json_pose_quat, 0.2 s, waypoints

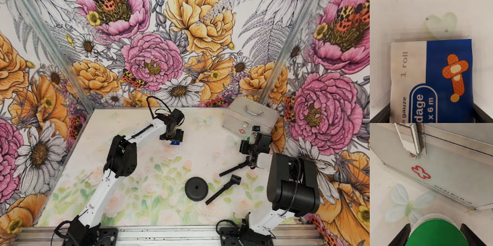R 407 -413 61, 74 -14 -66, -18 -98 0, 67. L 484 4 13, 31 -4 -95, -14 -99 0, 84. Camera -68 -61 797, 65 -1 -76, -1 -100 0
{"right": {"position": [0.407, -0.413, 0.061], "rotation": [0.037, 0.906, -0.083, 0.413], "gripper": 0.067}, "left": {"position": [0.484, 0.004, 0.013], "rotation": [0.009, 0.985, -0.072, 0.157], "gripper": 0.084}}

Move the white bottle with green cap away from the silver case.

{"right": {"gripper": 0.056}, "left": {"position": [0.484, 0.005, 0.016], "rotation": [0.009, 0.984, -0.071, 0.161], "gripper": 0.079}}
